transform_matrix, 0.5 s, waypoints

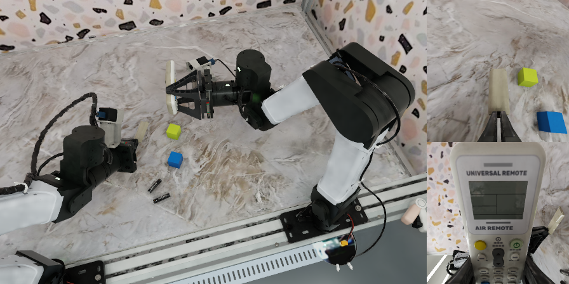R 308 -20 171, 17 99 -1, -2 -1 -100, 48. L 279 98 65, 67 -48 -56, -44 -87 22, 5. Camera -126 -4 698, 49 -12 -86, -25 -97 0
right matrix: 0.986 -0.021 0.166 0.308 -0.166 -0.011 0.986 -0.020 -0.019 -1.000 -0.014 0.171; gripper: 0.048
left matrix: 0.596 -0.441 0.671 0.279 -0.098 -0.869 -0.484 0.098 0.797 0.223 -0.561 0.065; gripper: 0.005

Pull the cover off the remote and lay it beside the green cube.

right gripper: 0.004
left matrix: 0.542 -0.492 0.682 0.284 -0.309 -0.871 -0.382 0.099 0.782 -0.004 -0.624 0.039; gripper: 0.002
